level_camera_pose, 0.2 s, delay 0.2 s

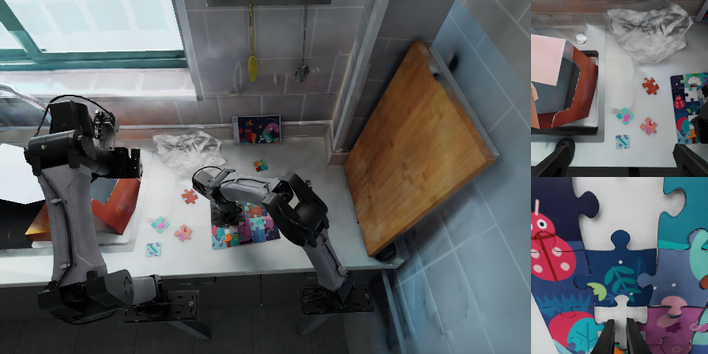R -109 905 399, -1 100 -1, 99 1 13, 12. L -354 606 420, -4 87 48, 100 2 5, 92. Camera 919, 1 84 54, 100 -1 0
R473726350499600499599501513012 L411652355496587548600502505092

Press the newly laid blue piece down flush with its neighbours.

R473726350501600499599499512013
